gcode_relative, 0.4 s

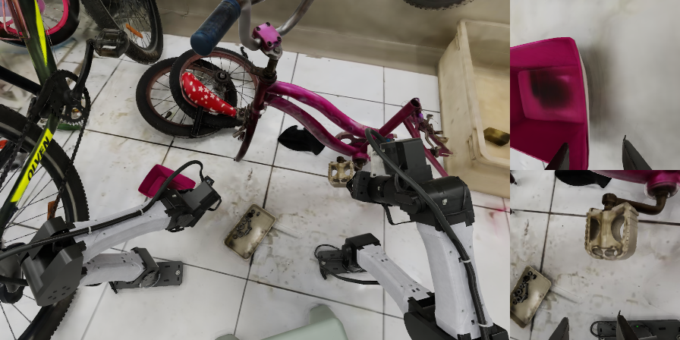R 140 -276 266, 49 13 -86, -13 -97 -22, 33. L 198 198 65, 50 21 -84, -50 -72 -48, 38. Camera -126 -6 877, 47 -3 -88, -6 -100 0

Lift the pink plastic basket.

T1 G91 G1 X0.0 Y0.0 Z0.0 A0.0 B-0.2 C0.1 S32.6
T2 G91 G1 X-16.3 Y-1.3 Z12.9 A1.5 B0.9 C0.4 S38.8
